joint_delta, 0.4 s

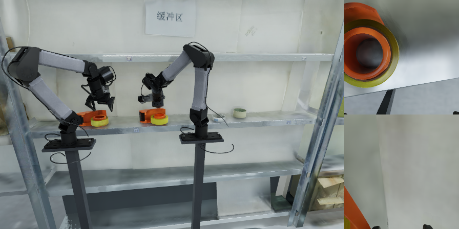R joints 47 87 47 -13 37 -52, 312 -115 99, 75 -7 -66, 66 -3 75, 39. L joints -44 60 44 -55 -13 -32, 189 190 116, 39 -6 -92, -16 -99 -1, 91. Camera -841 -55 435, 94 -12 -33, -13 -99 0

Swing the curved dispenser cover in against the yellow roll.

R641363529290614639553 L500500500500500500501
